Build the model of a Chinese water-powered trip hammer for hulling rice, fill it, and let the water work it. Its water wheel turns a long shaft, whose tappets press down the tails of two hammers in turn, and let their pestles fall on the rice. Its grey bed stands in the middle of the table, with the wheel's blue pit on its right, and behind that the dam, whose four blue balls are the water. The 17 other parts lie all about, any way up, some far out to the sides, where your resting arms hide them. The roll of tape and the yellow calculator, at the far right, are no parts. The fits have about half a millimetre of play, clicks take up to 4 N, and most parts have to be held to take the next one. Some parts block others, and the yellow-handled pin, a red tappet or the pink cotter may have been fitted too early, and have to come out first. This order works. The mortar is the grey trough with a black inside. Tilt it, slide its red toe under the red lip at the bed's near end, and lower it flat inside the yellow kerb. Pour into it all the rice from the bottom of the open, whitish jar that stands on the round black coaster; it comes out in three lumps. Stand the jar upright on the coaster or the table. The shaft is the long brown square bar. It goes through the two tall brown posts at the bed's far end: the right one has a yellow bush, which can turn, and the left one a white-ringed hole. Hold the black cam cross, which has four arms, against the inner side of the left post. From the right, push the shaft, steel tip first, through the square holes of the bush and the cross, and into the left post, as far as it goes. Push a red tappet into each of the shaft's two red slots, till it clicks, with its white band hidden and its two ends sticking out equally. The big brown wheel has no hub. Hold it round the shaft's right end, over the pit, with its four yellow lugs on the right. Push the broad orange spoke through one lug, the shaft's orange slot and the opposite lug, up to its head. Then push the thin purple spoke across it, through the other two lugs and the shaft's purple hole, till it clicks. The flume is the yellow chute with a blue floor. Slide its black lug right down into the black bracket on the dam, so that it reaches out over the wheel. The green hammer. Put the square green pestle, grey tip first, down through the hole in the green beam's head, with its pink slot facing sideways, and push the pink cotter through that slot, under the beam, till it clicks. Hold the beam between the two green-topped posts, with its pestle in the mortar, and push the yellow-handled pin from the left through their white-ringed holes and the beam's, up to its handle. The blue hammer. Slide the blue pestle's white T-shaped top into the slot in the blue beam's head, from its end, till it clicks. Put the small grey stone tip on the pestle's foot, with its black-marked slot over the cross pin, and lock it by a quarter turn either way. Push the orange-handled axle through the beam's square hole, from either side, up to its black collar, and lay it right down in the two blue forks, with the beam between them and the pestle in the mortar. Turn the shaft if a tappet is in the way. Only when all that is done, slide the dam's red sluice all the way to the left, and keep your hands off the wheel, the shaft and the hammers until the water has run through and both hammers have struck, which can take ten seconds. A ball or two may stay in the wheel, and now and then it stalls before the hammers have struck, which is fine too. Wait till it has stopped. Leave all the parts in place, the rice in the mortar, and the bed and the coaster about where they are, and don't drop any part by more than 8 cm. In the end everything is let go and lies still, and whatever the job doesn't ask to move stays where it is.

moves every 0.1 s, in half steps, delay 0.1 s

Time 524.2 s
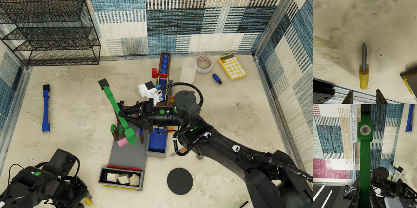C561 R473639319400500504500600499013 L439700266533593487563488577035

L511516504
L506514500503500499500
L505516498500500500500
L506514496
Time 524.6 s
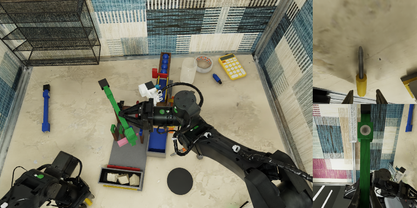C561 R473639319400500504499600499013 L440702266534593488563487576035

L506512496500502500500
L506508500
L506504502
L505502504
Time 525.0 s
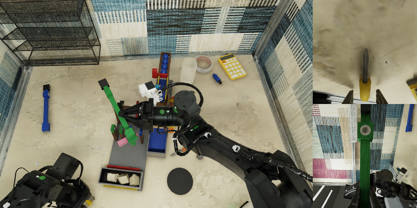C561 R473639319400500504499600499013 L440704265533593487563488576035

L506502502
L506502502
L506502502
L503500503
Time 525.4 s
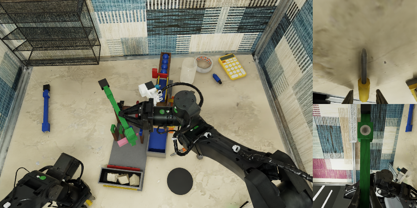C561 R473639319400500504499600499013 L440704265533593487564487576035

hold
L500500500500500500466
L500500500500500500466
L500500500500500500487
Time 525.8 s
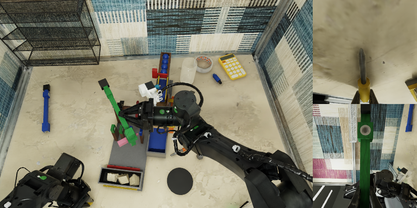C561 R473639319400500504499600499013 L440704265534593488564487576014

L500500500500500500488
L500500500500500500488
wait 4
L495472490495502502490
L489444479490502505490
L487434476488502504490
